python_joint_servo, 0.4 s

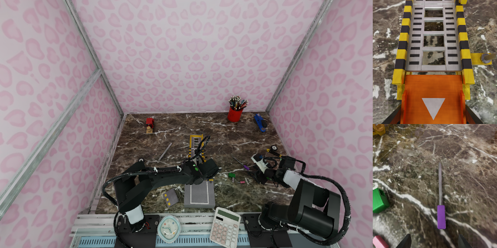R joints -29 74 24 -21 -43 -60, 245 -302 40, 53 49 -69, 65 -76 -4, 54. L joints -63 98 61 -34 -28 -54, 236 15 72, 54 -3 -84, -7 -100 0, 65. Camera -122 59 876, 65 1 -76, -1 -100 -2
right.servo_j([-0.498, 1.290, 0.423, -0.365, -0.749, -1.048])
right.gripper.move(0.054)
left.servo_j([-1.101, 1.716, 1.068, -0.596, -0.495, -0.949])
left.gripper.move(0.065)

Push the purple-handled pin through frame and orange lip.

right.servo_j([-0.499, 1.293, 0.437, -0.328, -0.783, -1.046])
right.gripper.move(0.055)
left.gripper.move(0.052)
